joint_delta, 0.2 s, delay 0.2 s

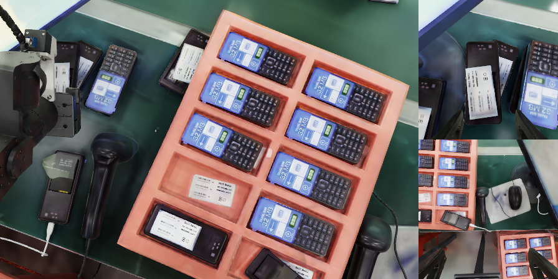R joints -13 77 98 -83 -5 -11, 277 -248 322, 48 -2 -88, -2 -100 1, 93. L joints 10 108 62 -8 -3 -5, 448 285 50, 56 15 -81, 26 -97 1, 59. Camera 282 -24 815, 23 8 -97, 34 -94 0

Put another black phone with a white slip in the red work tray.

L502483498516492497502
